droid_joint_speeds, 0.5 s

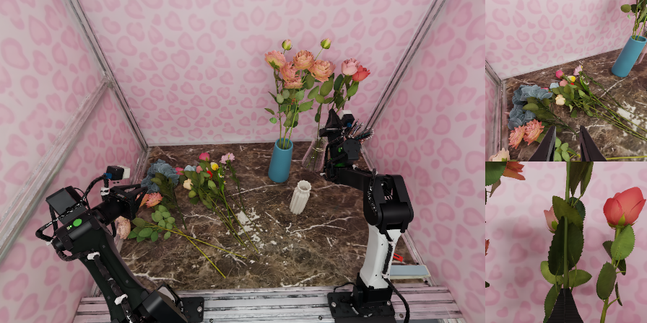R joints 2 121 77 71 0 1, 585 -284 326, 89 3 45, 5 -100 -3, 0. L joints 45 64 66 -54 60 46, 274 371 309, 84 -39 -38, -42 -91 1, 25. Camera -96 71 876, 63 -1 -77, -3 -100 -1

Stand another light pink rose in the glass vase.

[0.00, 0.04, -0.04, 0.06, 0.00, 0.00, 1.00, 0.00, 0.00, 0.00, 0.00, 0.00, 0.00, 0.73]
